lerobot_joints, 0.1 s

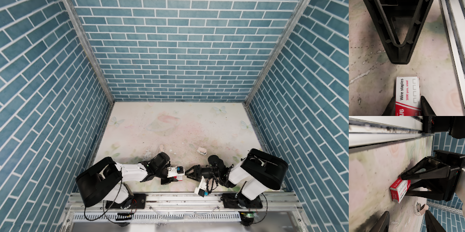R joints 47 93 7 55 -37 -109, 124 -22 41, 3 92 -40, 3 40 92, 46. L joints -50 80 19 8 27 31, 119 42 16, -1 -69 -72, -100 1 1, 31. Camera -133 65 884, 63 -1 -77, -1 -100 1
{"right_j1.pos": 46.9, "right_j2.pos": 93.1, "right_j3.pos": 7.3, "right_j4.pos": 55.3, "right_j5.pos": -37.1, "right_j6.pos": -108.7, "right_grip.pos": 49, "left_j1.pos": -50.2, "left_j2.pos": 80.0, "left_j3.pos": 19.0, "left_j4.pos": 7.5, "left_j5.pos": 26.9, "left_j6.pos": 30.7, "left_grip.pos": 33}

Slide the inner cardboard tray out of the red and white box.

{"right_j1.pos": 47.0, "right_j2.pos": 93.1, "right_j3.pos": 7.0, "right_j4.pos": 55.7, "right_j5.pos": -38.2, "right_j6.pos": -109.6, "right_grip.pos": 48, "left_j1.pos": -50.2, "left_j2.pos": 80.0, "left_j3.pos": 19.0, "left_j4.pos": 7.5, "left_j5.pos": 26.9, "left_j6.pos": 30.7, "left_grip.pos": 32}
